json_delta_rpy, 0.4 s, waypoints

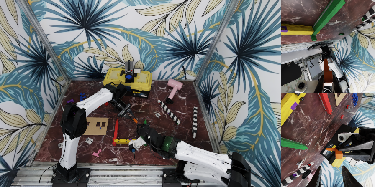R 214 -75 178, 72 39 -57, 29 58 76, 32. L 276 -34 163, -48 -70 -54, 62 -70 36, 13. Camera -109 -63 898, 62 -1 -79, 0 -100 2

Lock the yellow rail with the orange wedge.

{"right": {"position": {"x": 13.7, "y": 13.8, "z": 8.1}, "rotation": {"roll": 0.8, "pitch": -4.8, "yaw": 1.5}}, "left": {"position": {"x": -1.5, "y": 1.0, "z": -1.5}, "rotation": {"roll": 0.4, "pitch": 0.5, "yaw": 0.0}, "grip": 0.00}}
